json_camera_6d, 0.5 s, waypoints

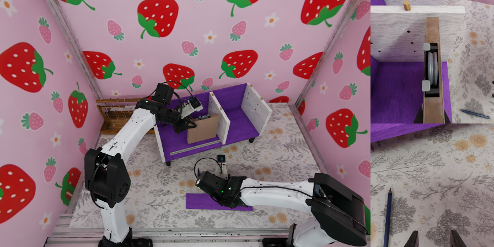R 139 226 804, 5 -7 100, 100 0 -5, 32. L 34 3 789, 75 24 61, 28 73 -63, 15. Camera 836, -3 -64 -77
{"right": {"position": [0.139, 0.226, 0.804], "rotation": [-0.001, -0.998, -0.069, 0.999, 0.003, -0.054], "gripper": 0.032}, "left": {"position": [0.034, 0.003, 0.789], "rotation": [0.596, -0.641, -0.484, 0.277, 0.729, -0.626], "gripper": 0.015}}

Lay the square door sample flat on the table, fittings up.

{"right": {"position": [0.202, 0.217, 0.781], "rotation": [0.073, -0.997, 0.023, 0.995, 0.072, -0.067], "gripper": 0.032}, "left": {"position": [0.040, 0.004, 0.735], "rotation": [0.569, -0.621, -0.539, 0.265, 0.758, -0.596], "gripper": 0.000}}
